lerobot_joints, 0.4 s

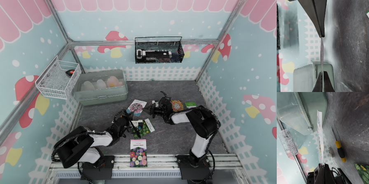R joints 30 106 41 45 -40 93, 333 6 113, 31 91 -26, -35 -15 -93, 0. L joints -45 79 15 48 -18 80, 291 94 122, 87 -41 -27, -29 2 -96, 3. Camera -123 55 881, 63 -1 -78, -1 -100 1
{"right_j1.pos": 29.6, "right_j2.pos": 106.1, "right_j3.pos": 41.3, "right_j4.pos": 45.5, "right_j5.pos": -40.5, "right_j6.pos": 93.3, "right_grip.pos": 1, "left_j1.pos": -45.1, "left_j2.pos": 79.1, "left_j3.pos": 14.9, "left_j4.pos": 48.3, "left_j5.pos": -18.1, "left_j6.pos": 79.6, "left_grip.pos": 3}

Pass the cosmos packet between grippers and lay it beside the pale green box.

{"right_j1.pos": 28.3, "right_j2.pos": 103.5, "right_j3.pos": 39.3, "right_j4.pos": 42.7, "right_j5.pos": -42.5, "right_j6.pos": 92.0, "right_grip.pos": 19, "left_j1.pos": -45.3, "left_j2.pos": 79.0, "left_j3.pos": 14.8, "left_j4.pos": 48.3, "left_j5.pos": -18.3, "left_j6.pos": 79.6, "left_grip.pos": 0}
